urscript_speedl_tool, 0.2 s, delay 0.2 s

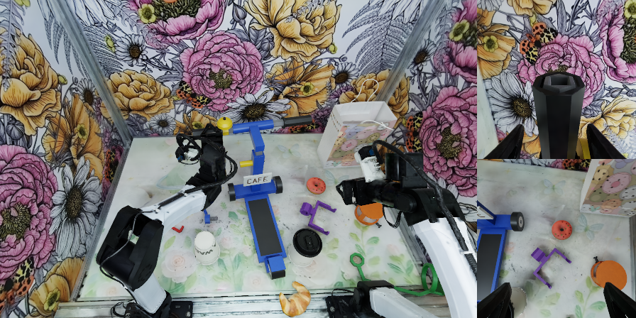R 343 597 394, -14 74 65, 98 1 21, 94. L -94 573 586, -17 1 98, 1 -100 2, 65. Camera 860, 0 77 64, 100 0 0

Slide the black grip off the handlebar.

speedl(in_tool([0.000, 0.000, 0.000, 0.00, 0.00, 0.00]), a=5) # right
rq_move(0) # right
speedl(in_tool([-0.002, -0.001, 0.000, 0.00, 0.00, 0.00]), a=5) # left
rq_move(76) # left
